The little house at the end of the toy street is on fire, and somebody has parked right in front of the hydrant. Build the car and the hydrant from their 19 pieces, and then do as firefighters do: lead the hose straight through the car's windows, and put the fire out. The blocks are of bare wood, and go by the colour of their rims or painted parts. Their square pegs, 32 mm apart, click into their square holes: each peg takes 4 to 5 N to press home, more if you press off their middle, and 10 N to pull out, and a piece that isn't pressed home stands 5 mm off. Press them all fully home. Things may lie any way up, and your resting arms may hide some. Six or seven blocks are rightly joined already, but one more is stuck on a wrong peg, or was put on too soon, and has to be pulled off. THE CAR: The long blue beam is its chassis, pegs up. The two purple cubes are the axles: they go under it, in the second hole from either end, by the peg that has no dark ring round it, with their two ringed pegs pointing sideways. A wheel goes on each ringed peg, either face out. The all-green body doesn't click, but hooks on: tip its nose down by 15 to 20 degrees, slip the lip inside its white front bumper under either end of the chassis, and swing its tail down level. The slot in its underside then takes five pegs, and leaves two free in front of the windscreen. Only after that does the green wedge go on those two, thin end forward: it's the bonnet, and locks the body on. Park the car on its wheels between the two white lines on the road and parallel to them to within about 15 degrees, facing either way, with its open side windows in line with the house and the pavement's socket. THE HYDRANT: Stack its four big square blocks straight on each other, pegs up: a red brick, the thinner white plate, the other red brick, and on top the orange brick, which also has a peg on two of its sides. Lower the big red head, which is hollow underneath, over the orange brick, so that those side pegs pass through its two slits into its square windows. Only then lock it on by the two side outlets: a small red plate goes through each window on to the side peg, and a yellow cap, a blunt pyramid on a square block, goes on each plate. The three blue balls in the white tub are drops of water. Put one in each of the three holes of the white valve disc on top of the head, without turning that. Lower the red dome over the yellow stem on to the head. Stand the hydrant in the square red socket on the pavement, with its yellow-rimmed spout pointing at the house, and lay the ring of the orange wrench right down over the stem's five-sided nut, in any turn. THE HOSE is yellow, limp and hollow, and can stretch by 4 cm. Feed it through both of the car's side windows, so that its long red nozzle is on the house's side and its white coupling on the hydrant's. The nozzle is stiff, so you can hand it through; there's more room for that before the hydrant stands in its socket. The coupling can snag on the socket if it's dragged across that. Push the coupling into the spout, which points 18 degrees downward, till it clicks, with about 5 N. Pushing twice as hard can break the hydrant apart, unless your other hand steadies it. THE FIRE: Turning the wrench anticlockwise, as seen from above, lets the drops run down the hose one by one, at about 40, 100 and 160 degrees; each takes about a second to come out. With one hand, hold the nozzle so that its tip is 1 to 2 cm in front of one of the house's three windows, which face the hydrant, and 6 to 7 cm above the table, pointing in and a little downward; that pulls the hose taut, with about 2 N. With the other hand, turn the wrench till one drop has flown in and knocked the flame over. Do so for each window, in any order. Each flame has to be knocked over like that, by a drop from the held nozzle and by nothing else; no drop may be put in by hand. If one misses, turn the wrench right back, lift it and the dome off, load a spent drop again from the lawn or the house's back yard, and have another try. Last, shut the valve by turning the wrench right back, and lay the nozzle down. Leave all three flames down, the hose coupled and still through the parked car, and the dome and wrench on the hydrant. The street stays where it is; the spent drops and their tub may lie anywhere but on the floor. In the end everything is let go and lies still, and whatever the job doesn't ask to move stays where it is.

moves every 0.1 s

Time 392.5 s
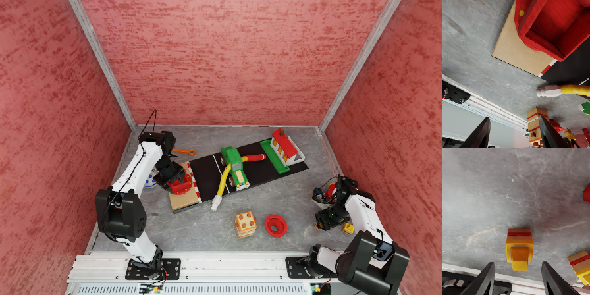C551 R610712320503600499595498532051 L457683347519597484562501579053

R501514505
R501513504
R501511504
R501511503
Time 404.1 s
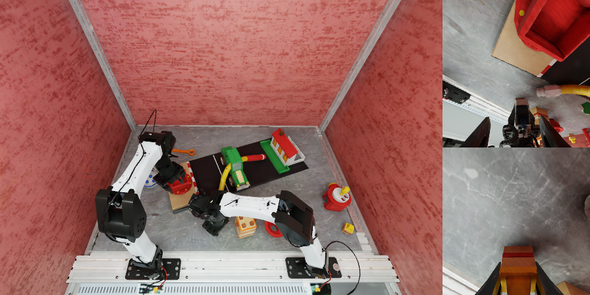C551 R498719318500600499561500579031 L457683347519597484562501579053

R500501500501499500522
R500501500501499499519
hold
hold
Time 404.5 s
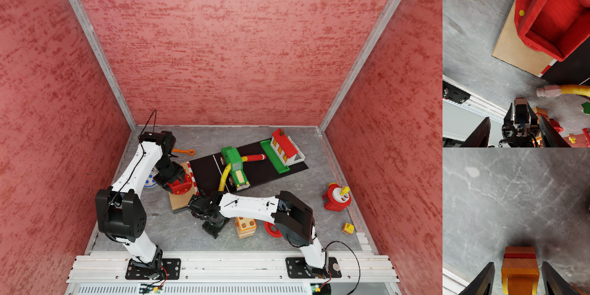C551 R498720317501600499560500580051 L457683347519597484562501579053

R500499502
R500498502
R500498502
R500498502
R500498502
R500498502
R500498502
R500498502
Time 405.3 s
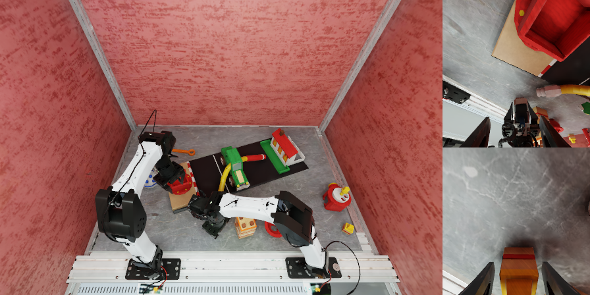C551 R498720317501600500560500580051 L457683347519597484562501579053

R500498501
hold
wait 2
R499486501500501501500
R499473501499502502500
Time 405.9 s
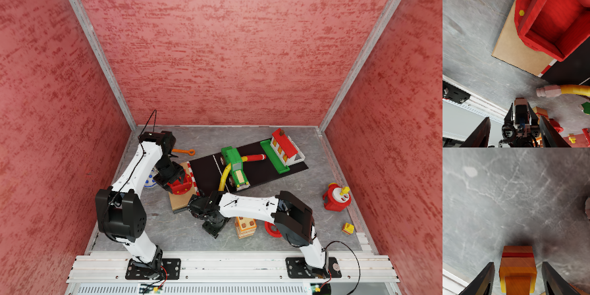C551 R498718318502600500560499580051 L457683347519597484562501579053

R500460501499505504500
R502451500499508506500
R503450497498510507500
R503444497498511509533 L506503496499500499500
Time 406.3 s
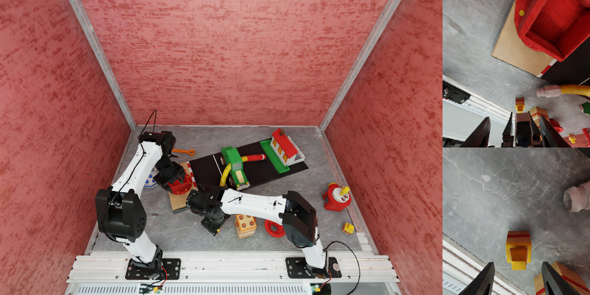C551 R497708318499600501563500578059 L457683347519597484562501579053

R503442498498512509533 L511507492498500497500
R505442498498513509517 L516510488498500497500
R512443499498514509500 L522512484497499495500
R520445499499514509500 L527511482498498494500
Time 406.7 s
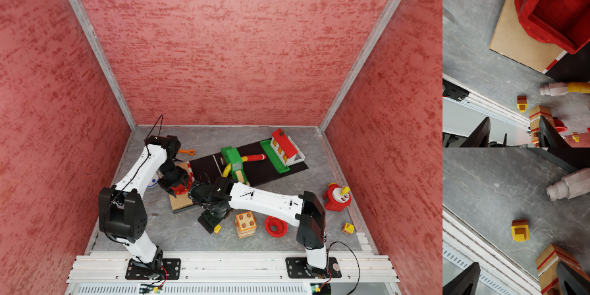C551 R497696318493600501569504573084 L461687344520596479563503578053

R525448500499514509500 L528510482499497494500
R532457502500513510500 L530511481499496493500
R539468502500513510500 L531512481498496493500
R545478502500513509500 L532512481498496493500
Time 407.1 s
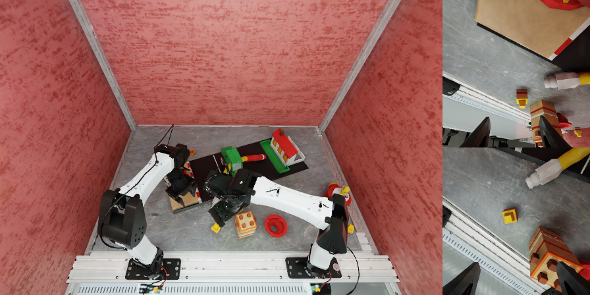C551 R506683319486599504576508564084 L469692337525594476563503578053

R544486503501512509500 L531512483498496493500
R541490505502512510500 L530511484498495493500
R539494506503511511500 L529510485498495493500
R538494507504511511500 L527509486499495493500
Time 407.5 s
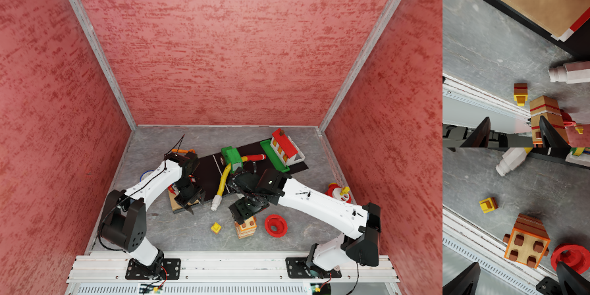C551 R523681321484598507583510555084 L478697331529591472562504578053

R537494507505510511500 L526508486499496493500
R536494507506510511500 L524507487499496493500
R537495507506509510500 L523506488499496493500
R538496508507508510500 L521506489498496494500
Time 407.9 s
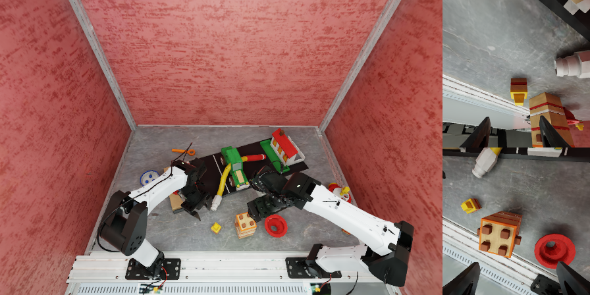C551 R539680323479597515589513544084 L486701326534589470561503579053

R538496508507508509500 L520506489498496494500
R523497505506504508500 L514503493499497495500
R522497504506503507500 L511504494499497496500
R526499505506504506500 L510505495500497497500
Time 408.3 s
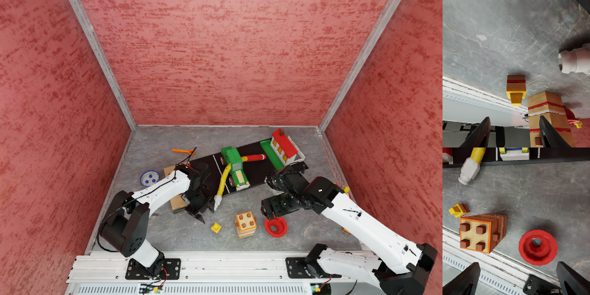C551 R550680325476595521592514537084 L490703324537588470560502580053

R535499506507506507500 L511508493500498497500
R524497505507504506500 L508505494500499497500
R524497503507502505500 L506502497500498497500
R527500503507502504500 L504499498
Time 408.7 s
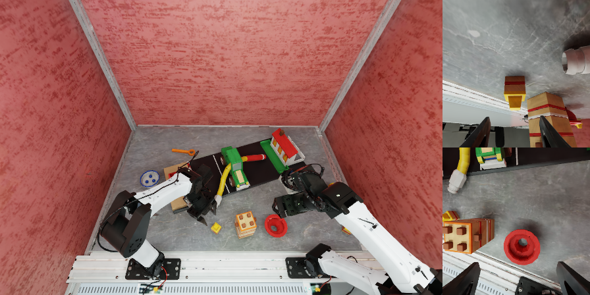C551 R561679327476593529594515530084 L492705323538588470560501580053

R537502504507505504500 L502499497
R524500501506502504500 L501499496
R522499501507500504500 L501498496
R524501502507500503500 L501498496
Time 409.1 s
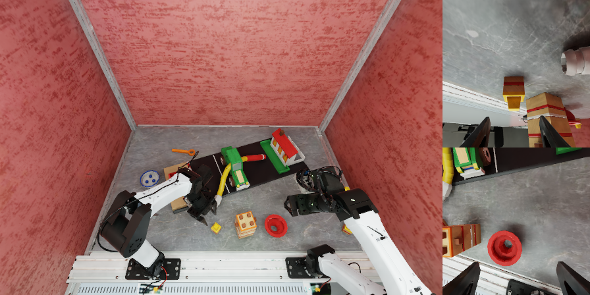C551 R571679329477591536596515524084 L492705323538588471559501581053

R535502504508504503500 L501498496
R522500501507500503500 L501498496
R520499502508498502500 L501498496
R522500503509498502500 L501498497
